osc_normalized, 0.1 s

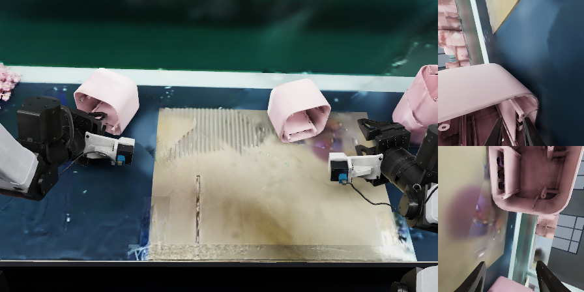R 342 -310 60, 86 27 -44, 42 13 90, 58. L 393 205 20, 79 -35 -50, -46 20 -87, 25. Camera -111 8 733, 53 -5 -84, -1 -100 5

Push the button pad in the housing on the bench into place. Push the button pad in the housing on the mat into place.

[0.000, 0.000, 0.000, 0.000, 0.000, 0.000, -0.24, 0.006, -0.003, 0.000, -0.001, -0.005, -0.010, 0.48]
